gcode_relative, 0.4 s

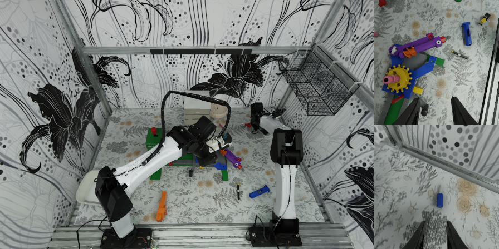R 546 -432 47, 31 -68 -67, -90 -44 3, 30. L 248 -48 229, 15 -52 -84, -96 -28 0, 40. Camera -125 60 884, 64 -1 -77, -1 -100 0

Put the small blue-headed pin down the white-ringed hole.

T1 G91 G1 X0.8 Y-0.1 Z-2.8 A-0.3 B-0.1 C-0.3 S29.0
T2 G91 G1 X-0.3 Y0.0 Z0.1 A0.0 B0.0 C0.0 S38.3
